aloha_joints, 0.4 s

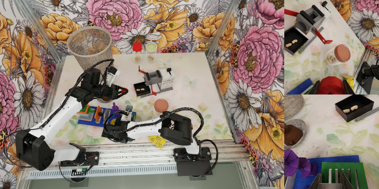R joints 79 115 73 -33 55 89, 213 58 79, 84 -2 -54, -18 -95 -25, 28. L joints -26 75 61 -26 38 -13, 279 54 244, 28 -82 -50, -63 -55 55, 34. Camera -155 -19 937, 51 -2 -86, -4 -100 0
[-0.454, 1.314, 1.071, -0.455, 0.661, -0.224, 0.36, 1.380, 2.003, 1.275, -0.574, 0.960, 1.552, 0.30]

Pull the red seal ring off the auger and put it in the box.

[-0.596, 0.945, 0.697, -0.369, 0.433, -0.011, 0.32, 1.379, 1.756, 0.863, 0.130, 0.942, 1.564, 0.26]
